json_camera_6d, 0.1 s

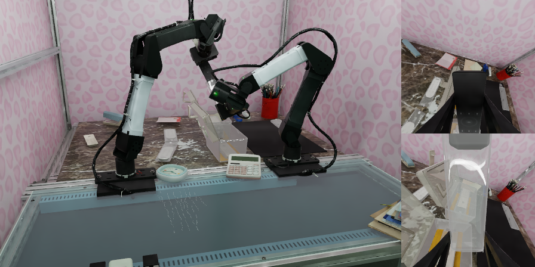R 107 -95 1363, -13 8 99, 90 -41 15, 54. L 7 -309 1416, -8 21 97, 90 -40 16, 45. Camera 520, 0 -95 -32
{"right": {"position": [0.107, -0.095, 1.363], "rotation": [-0.413, -0.910, 0.025, 0.902, -0.405, 0.151], "gripper": 0.054}, "left": {"position": [0.007, -0.309, 1.416], "rotation": [-0.419, -0.895, 0.154, 0.904, -0.396, 0.162], "gripper": 0.045}}

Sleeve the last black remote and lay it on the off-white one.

{"right": {"position": [0.106, -0.094, 1.363], "rotation": [-0.409, -0.912, 0.029, 0.904, -0.400, 0.151], "gripper": 0.013}, "left": {"position": [0.015, -0.291, 1.413], "rotation": [-0.431, -0.889, 0.154, 0.899, -0.409, 0.154], "gripper": 0.000}}
